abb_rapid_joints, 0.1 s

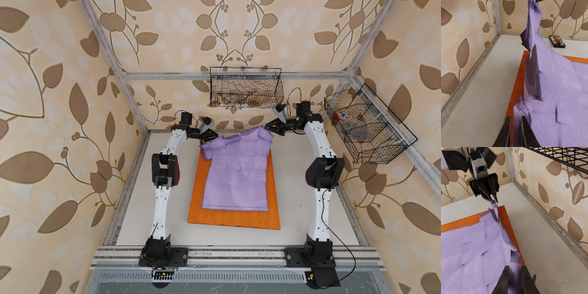R joints -1 140 143 -60 -63 -44, 550 -171 250, 26 89 -36, 92 -34 -17, 12. L joints -5 147 134 -41 68 50, 556 93 174, 12 -95 -30, -99 -14 4, 12. Camera -124 60 913, 63 1 -78, 1 -100 -1
T_ROB_R: MoveAbsJ [-1.5,140.1,143.0,-59.9,-63.3,-43.8], vmax, fine, tool0;
T_ROB_R: g_MoveTo 11.6;
T_ROB_L: MoveAbsJ [-5.3,146.5,134.5,-41.5,68.1,49.7], vmax, fine, tool0;
T_ROB_L: g_MoveTo 11.5;

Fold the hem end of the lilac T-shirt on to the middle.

T_ROB_R: MoveAbsJ [-2.2,138.7,142.4,-58.1,-64.4,-44.8], vmax, fine, tool0;
T_ROB_R: g_MoveTo 0.0;
T_ROB_L: MoveAbsJ [-4.0,145.2,132.9,-41.9,67.0,49.6], vmax, fine, tool0;
T_ROB_L: g_MoveTo 0.0;
